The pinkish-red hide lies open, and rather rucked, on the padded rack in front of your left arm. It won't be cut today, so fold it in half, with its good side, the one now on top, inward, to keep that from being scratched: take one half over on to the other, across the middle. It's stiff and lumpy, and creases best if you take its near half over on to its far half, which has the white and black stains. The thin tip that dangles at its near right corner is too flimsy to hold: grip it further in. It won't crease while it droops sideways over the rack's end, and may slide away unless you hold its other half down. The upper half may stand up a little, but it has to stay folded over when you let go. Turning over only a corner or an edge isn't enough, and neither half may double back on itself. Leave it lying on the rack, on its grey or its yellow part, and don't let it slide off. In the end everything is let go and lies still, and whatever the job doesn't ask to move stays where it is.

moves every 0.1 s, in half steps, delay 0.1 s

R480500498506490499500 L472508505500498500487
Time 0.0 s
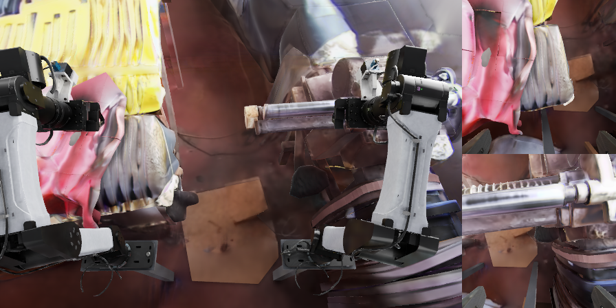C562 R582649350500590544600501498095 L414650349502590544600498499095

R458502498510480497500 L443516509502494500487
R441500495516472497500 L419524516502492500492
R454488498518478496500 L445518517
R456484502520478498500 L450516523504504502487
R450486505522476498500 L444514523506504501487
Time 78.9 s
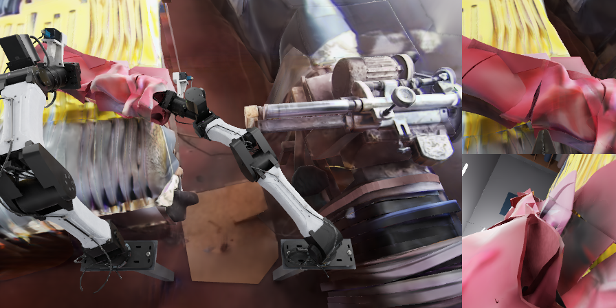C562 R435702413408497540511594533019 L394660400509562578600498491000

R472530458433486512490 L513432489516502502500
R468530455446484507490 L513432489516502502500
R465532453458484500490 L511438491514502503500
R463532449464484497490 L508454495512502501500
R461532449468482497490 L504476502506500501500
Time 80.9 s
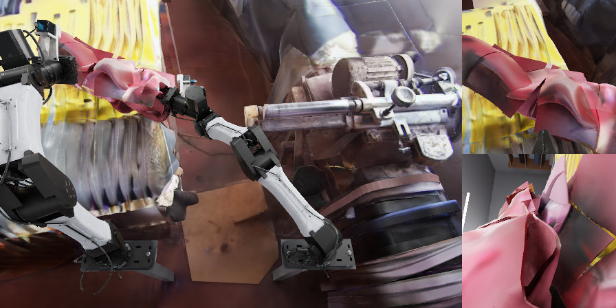C562 R436701414409499542502600507020 L396651399508556582600500490000

R486526475494488497490
R486526475494488497490
R486526475494488497490
R486526475496488496490
R486526475496488496490
R486526475496488496490
R486526475496488496490
R486526475496490496490
R486526475496490496490
R488526477496490496490
R488526477496490496490
R488526477496490496490
R488526477496490496490 L497526484508504497500
R488526477496490496490 L493550469518506496500
R488526477496490496490 L494568452524510496500
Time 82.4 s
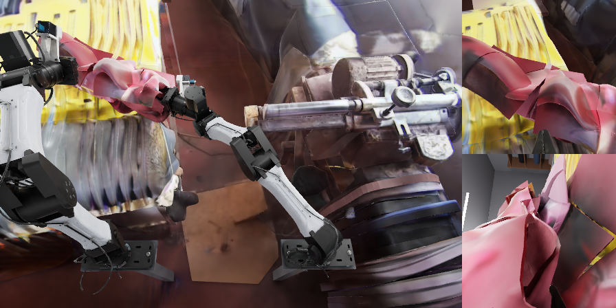C562 R435701413409499542502600506020 L396655398509556582599499490000

R488526477496490496490 L492548453536512499500
R488526477496490496490 L495518468549514504500
R488526477496490496490 L502510476551516505500
R488526477496490496490 L504516484549516505500
R488526477496490496490 L505522489547516504500
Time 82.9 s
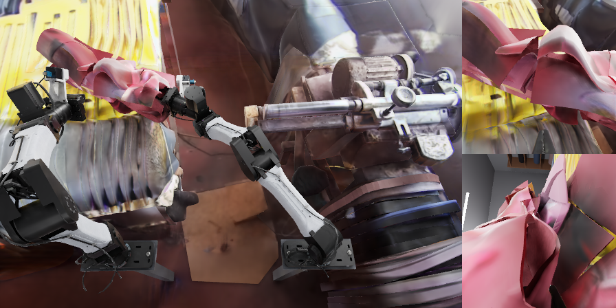C562 R435701413409499542502600506020 L394677387515545588599494486000

R488526477496490496490 L505526493547516504500
R488526477496490496490 L508536501544514502500
R488526477496490496490 L511550507540514500500
R488526477496490496490 L513542509538512500500
R488526477496490496490 L516530523538512500500
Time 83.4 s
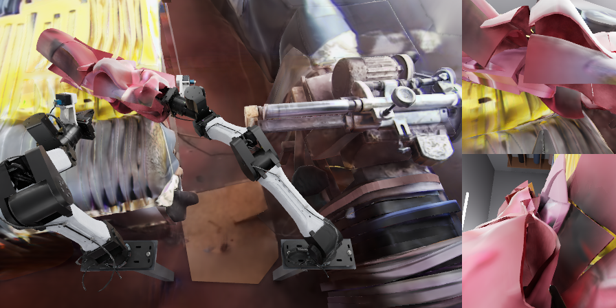C562 R435701413409499542502600506020 L395691386521529593598495479000

R488526479496490496490 L521524532538512500500
R488526479496490496490 L521506528532510503500
R488526477496490496490 L532496537526508502500
R488524479496490496490 L539484553526508504500
R488526479496490496490 L543480568522504502500
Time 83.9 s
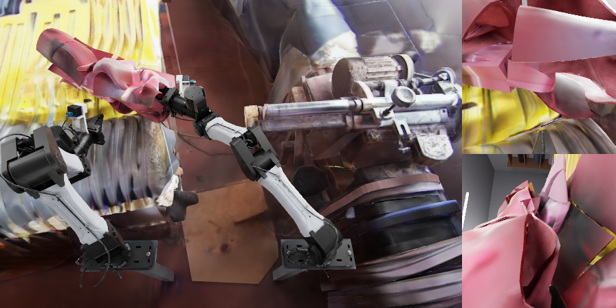C562 R435701413409499542502600506020 L398701391526516595597496474000

R488524479496490496490 L539484573516500501500
R488524479496490496490 L528466566512496499500
R490524479496490496490 L520452558510496499500
R490524479496490496490 L512440545508494497500
R488526479497490494490 L512428539504494496500
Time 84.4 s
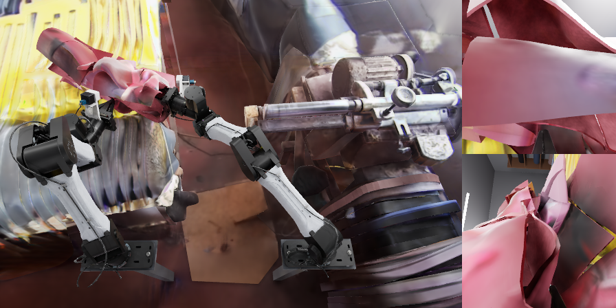C562 R435701413409499542502600505020 L405697403530507595595500470000

R488526477499490494490 L514402545506494497500
R488528477501488492490 L517376551510494497500
R487532473505488489490 L524356560514494501500
R485534471509486487490 L521366554518496502500
R483540467513486485490 L526350562523496506500
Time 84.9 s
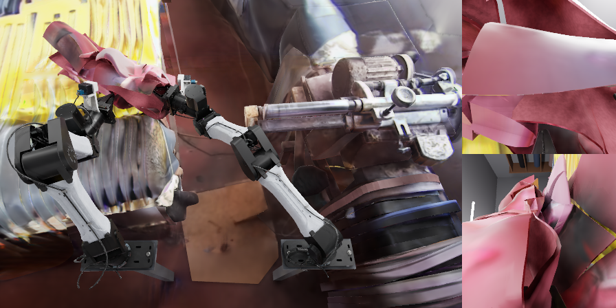C562 R436699415410498544496600498020 L406693406529514595596493472000

R481546464516484482490 L525362552527498508500
R481546464520484482490 L536344561529500509500
R480544462524484480490 L537346553535502511500
R481542464528484479490 L538346547537502511500
R481542464530484479490 L539350534541506512500
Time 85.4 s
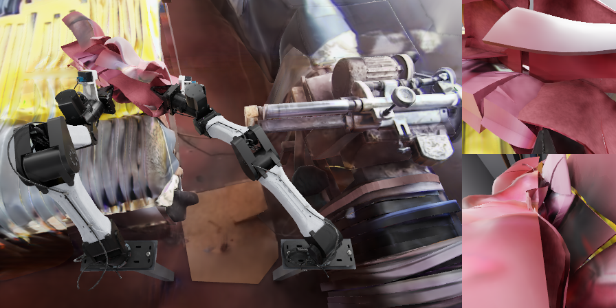C562 R436699415410499545494599490020 L405690412524521595597490478000

R483538465532484479490 L544358524541510510500
R483536465534484481490 L544358524541512510500
R483536465534484481490 L544358524541512510500
R483536465534484481490 L544358524541512510500
R483536465534484481490 L544358524543514510500
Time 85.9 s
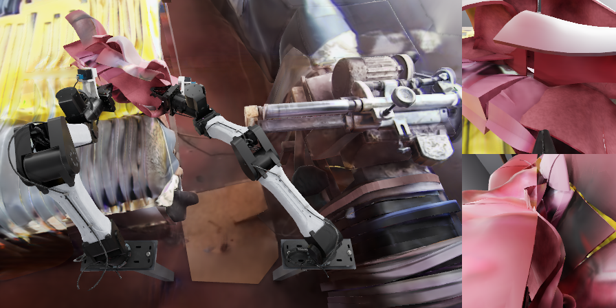C562 R436700415410500544494599489020 L404690413522522595598490480000

R483536465534484481490 L546358524543514510500
R483536465534484481490 L546358524543514510500
R483536465534484481490 L546358524543514510500
R483536465534484481490 L546358524543514510500
R483536465534484481490 L546358524543514510500
R483536465534484481490 L500500500500500500500
R483536465534484481490
R483536465534484481490 L504496502
R485536467532484481490 L508492503
R487534469530484481490 L510490503
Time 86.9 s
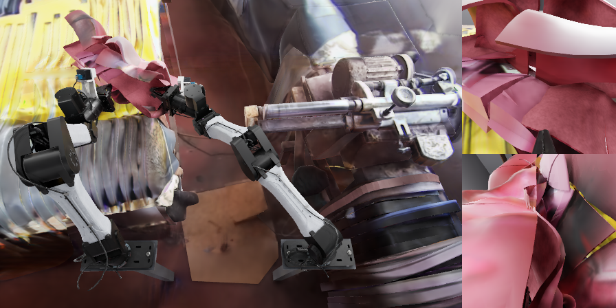C562 R436700414410500544495599490019 L403690413521522595598490481000

R487534469530484481490 L510490503
R487534469530484481490 L510490503
R487534469531484483490 L506504495508508503500
R487534469531484483490 L501516488514512505500
R487534471531484483490 L497524472521518506500
R489532473529486485490 L496528462523520510500
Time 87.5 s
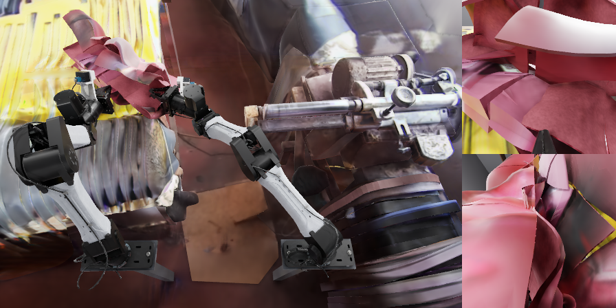C562 R435701413410501543498600492019 L402692411524519595597490478000

R494528476527486487490 L500518454521520510500
R498520482525488492490 L505502451519518510500
R499516484522488494490 L506488455519516508500
R501516486522488494490 L505486467515512509500
R501516486522488494490 L507484471511510507500
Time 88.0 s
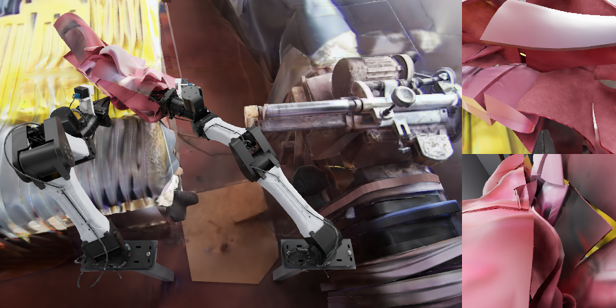C562 R434702412409503542501600495019 L402696404531512594595495469000

R501516486522488494490 L508486473509508505500
R501516486520490494490 L506486473506508503500
R501514488520490494490 L502480474507506505500
R501514488520490494490 L502476476509506505500
R501514488520490494490 L504474474509504505500
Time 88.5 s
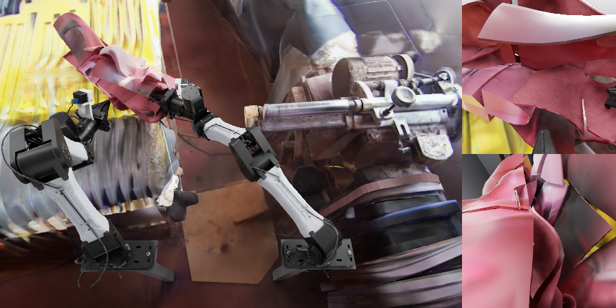C562 R434703412409503542501600495019 L402696400534510593594496466000

R501514488520490494490 L504470478509504505500
R501514488520490494490 L502470484509504505500
R501514488520490494490 L503470490509502505500
R501514488520490494490 L503476492507502505500
R501514488520490494490 L501478492504502504500
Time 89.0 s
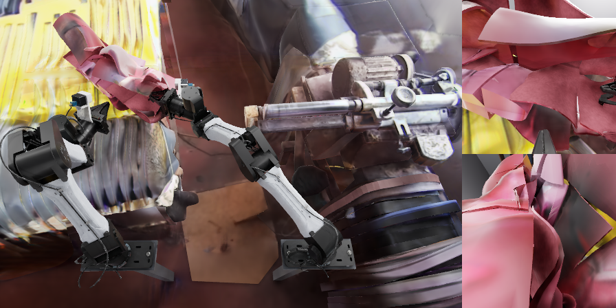C562 R434703412409503542501600495019 L402696398535509593594497465000

R501514488520490494490 L501478492504502504500
R501514488520490494490 L501482494
R501514488520490494490 L501492494
R501514488520490494490 L502502496
R501514488520490494490 L500504498
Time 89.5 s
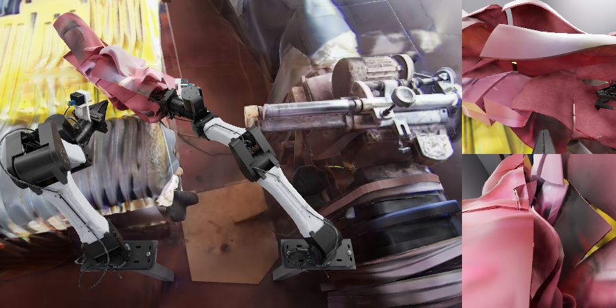C562 R434703412409503542501600495019 L403692397536507593593500464000

R501514488520490494490
R501514488520490494490
R501514488520490494490
R501514488520490494490
R501514488520490494490 L498474504502502500500
R501514488520490494490 L499444508504504498500
R501514488520490494490 L508438523506504497500
R501514488520490494490 L516444541508502497500
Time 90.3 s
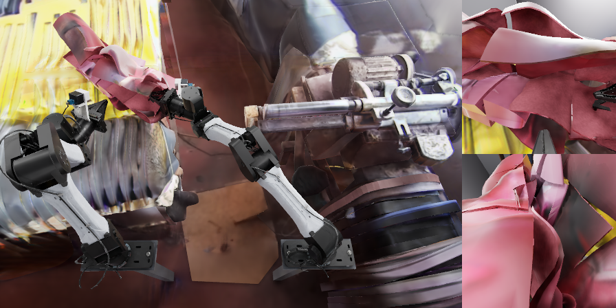C562 R434703412409503542501600495019 L402687398537506593593501463000

R501514488520490494490 L529472558504500496500
R501514488520490494490 L542494566501500492500
R501514488520490494490 L545500574497498492500
R501514488520490494490 L539508579495496492500
R501514488520490494490 L533496573493494493500
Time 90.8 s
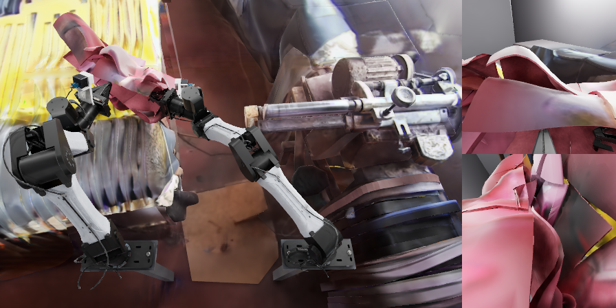C562 R434703412409503542501600495019 L409679407540501592592504460000

R501514488520490494490 L529482570493494493500
R501514488520490494490 L529476570491494493500
R501514488520490494490 L531474571489494493500
R501514488520490494490 L537480577487494495500
R501514488520490494490 L544490580486494495500
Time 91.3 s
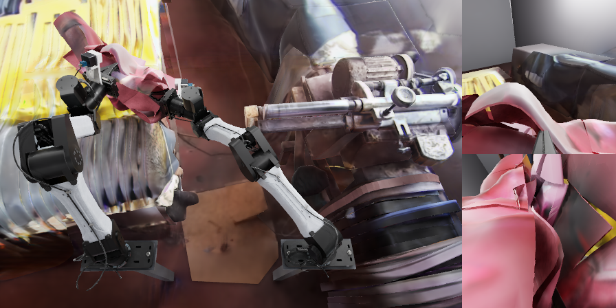C562 R434703412409503542501600495019 L416670419539499592592505461000

R501514488520490494490 L530510561484494496500
R501512488520490494490 L530526565484494496500
R501512490520490494490 L531536571482494496500
R501512490520490494490 L530536567484494498500
R501512490520490494490 L541540571484496498500
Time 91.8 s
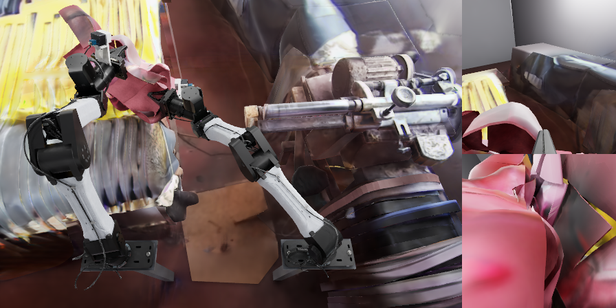C562 R434703412409503542501600495019 L423664431539502592592503461000

R501512490520490494490 L543544572486496499500
R501512490520490494490 L532544565488496499500
R501512490520490494490 L532554559488496499500
R503512492520490494490 L527556552486496501500
R503510494520492494490 L527550554490496501500
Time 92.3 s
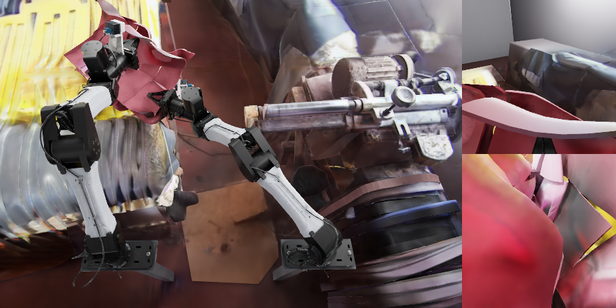C562 R433703411409503541501600496020 L430666442539506592592501461000

R503508494516494495490 L524546544490496501500
R504504496512494497490 L524544538492496501500
R504502498508496497490 L521544532492496501500
R502500500506496499490 L517540533492498501500
L519536530494498501500
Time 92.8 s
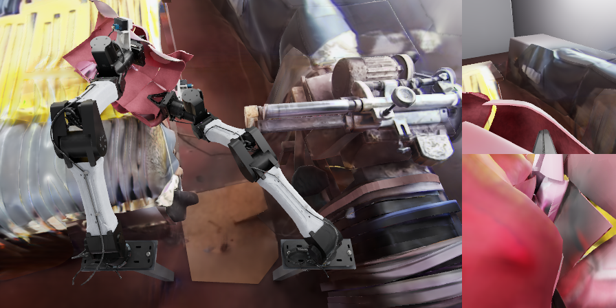C562 R433704410408502539503600502020 L433669448538509592592500462000

L519538528494498501500
L521538528
L523538530
L521536526
L520534522
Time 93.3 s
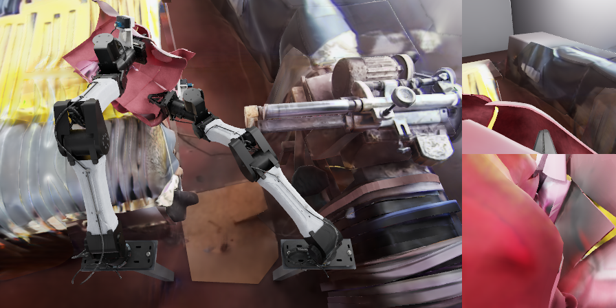C562 R434704410408501538502600503020 L434671451538510592592500462000

L518532518
L518532516
L518532516
L518532516
L515530513
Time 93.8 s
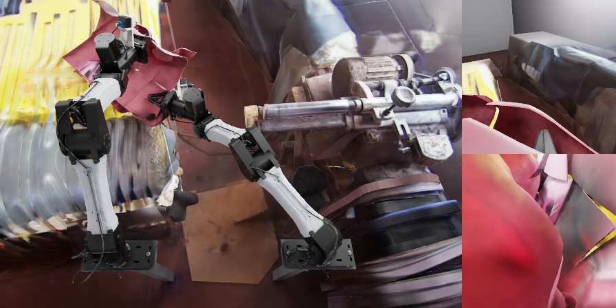C562 R434704410407501538502600504020 L434671452537510592593500463000

R500504498 L513526507
R500504498 L510522503
R500506500 L510520499
R500506500 L508518499494502501500
R500506500 L508518497494502501500
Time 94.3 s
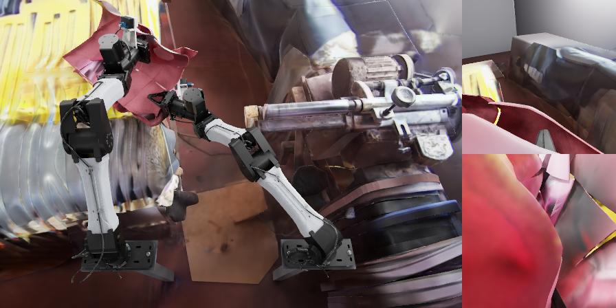C562 R434703410407500537502600504020 L435672453536509593593501464000

R500506500 L508518497494504501500
R500506500 L506516497494504501500
R500506500 L506516497494502501500
R500506500 L506516497494502501500
R500506500 L506516497494502501500
R500506500 L504516498494502501500
R500506500 L504514498494502499500
R500506500 L504514498
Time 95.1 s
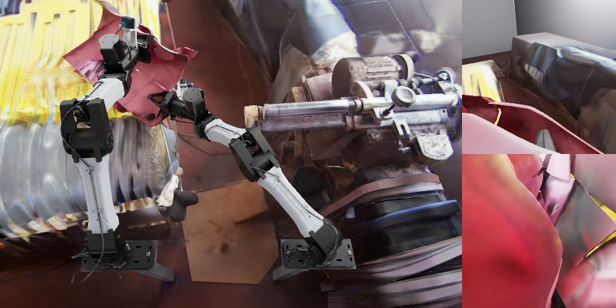C562 R434703410407500537502600504020 L435673453535509593593501464000

R500506500 L504514498
R500506500 L504514498
R500506500 L504514498
R500506500 L504512498
R500504500 L504512498
R500504500 L502512498
L502510498
L502510498
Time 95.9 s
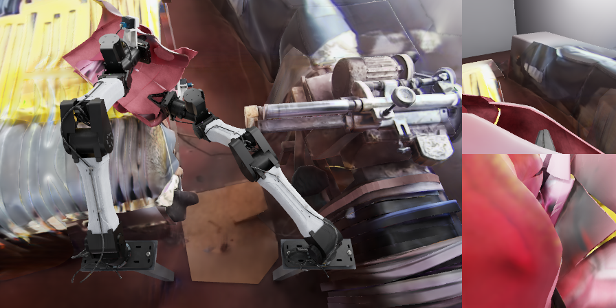C562 R434704410407500537502600505020 L435673453536510593593501464000

L502508498
L502508498
L502506498
L502508498
L500506498
L500506498
L500506498
L500506500
L500506500
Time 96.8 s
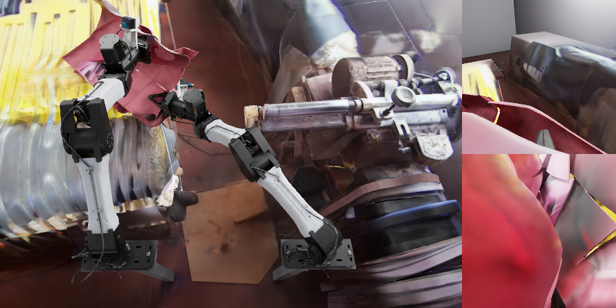C562 R434704410407500537502600505020 L436673453536510593593501464000

L500504500
L500506500
L500506500
L500504500
L484512475
L467520451
L467516453
L453498448500496496500
L450480442501496492500
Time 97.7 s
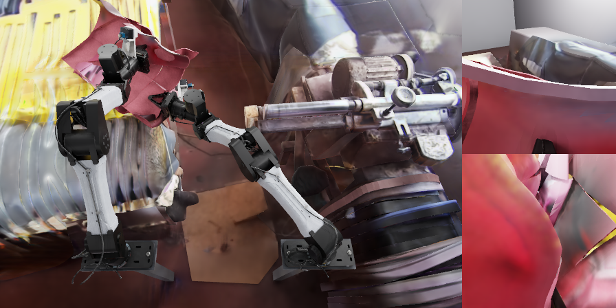C562 R434704410407500537503600506020 L433679447536513592593499464000

L448472439501496490500
R498496502 L440450439507494485500
R498496504 L428434440511490485500
R498494504 L423426445513486485500
R498490504 L409408454516482478514
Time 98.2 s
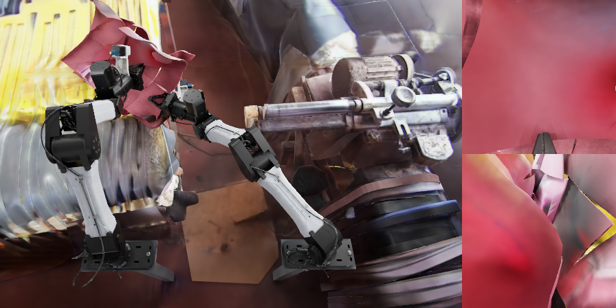C562 R434706410407502537505600506020 L428692431539524589592483465000

R498488504 L422378481527482485509
R498488504494502503490 L432362500533482493506
R498488504494502503490 L431362514538480500500
R498488504494502505490 L437360518541482506500
R498488504494502505490 L437360518541482508500
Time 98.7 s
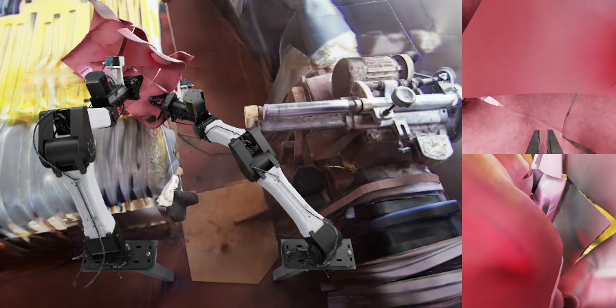C562 R434706410407502537505600506020 L426694426541526588590471467008

R498488504494502505490 L437360518543482510500
R500488504494502505490 L447364517541484508500
R500488504494502505490 L443372497536484495500
R498488504494502505490 L465394495529490493500
R500488504494502503490 L456426484518490480506
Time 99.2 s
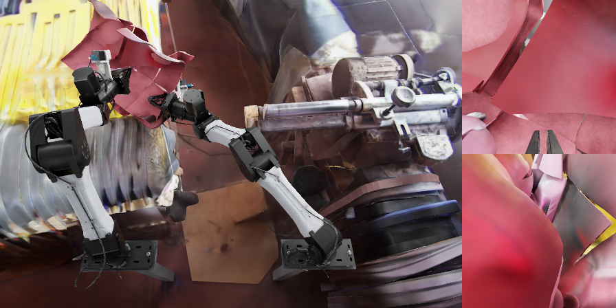C562 R434706410407502537505600506020 L416681426532518593593473474008

R500488504494502503490 L447458475507490469506
R500488504494502505490 L437474468498488460512
R498488504494502505490 L432472464498488454508
R498488504494502505490 L435462470500490452512
R500488504494502505490 L441464475500492452508
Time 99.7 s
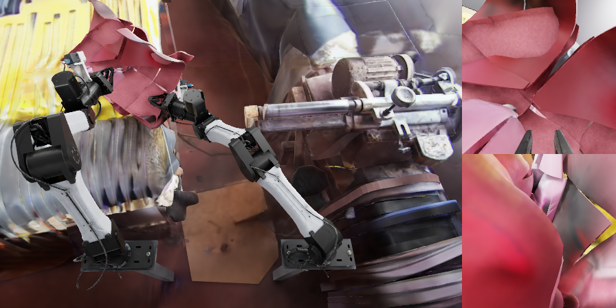C562 R434706410407502537505600506020 L401679420524517596586450488024

R500488504494502505490 L440474485502492452513
R500488504494502505490 L439484494499494450509
R500488504494502505490 L436492504499494450513
R498490504494502503490 L431500516499494450509
R498488504494502505490 L428512525499494450513
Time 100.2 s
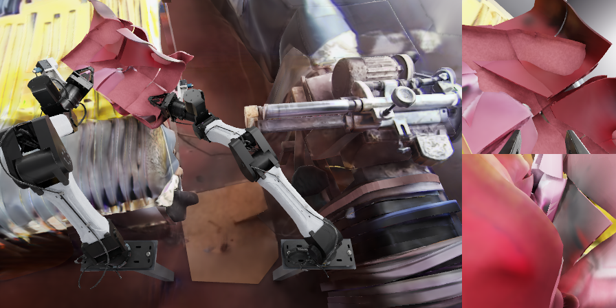C562 R434706410407502537505600506020 L386677418519514597566425498045

R500488504494502505490 L428524525497494448509
R500488504494502505490 L430528525495494448513
R500488504494502505490 L430526525497494448509
R500488504494502505490 L435528532497496450510
R500488504494502505490 L439538538495496450505
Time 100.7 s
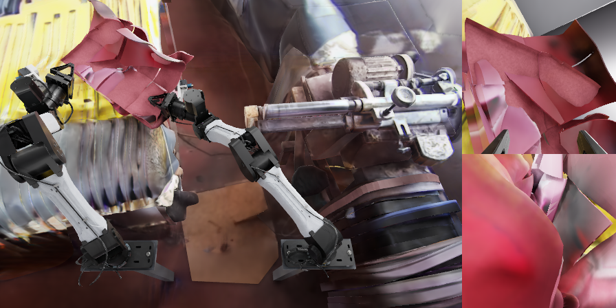C562 R434706410407502537505600506020 L371681421515514598541409506063

R500488504494502505490 L450546545496498454500
R500488504494502505490 L460550544494498460500
R500488504494502505490 L469546539497500466500
R500488504494502505490 L484534526498502478500
R500488504494502505490 L488530523501502484500
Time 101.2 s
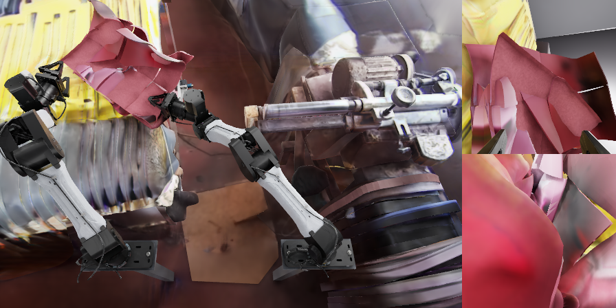C562 R434706410407502537505600506020 L361688428513514598516402512066

R500488504494502505490 L488526521501502486500
R500488504494502505490 L486526525503502488500
R500488504494502505490 L488530521501502490500
R500488504494502505490 L490532519501502492500
R500488504494502505490 L490530517501502492500
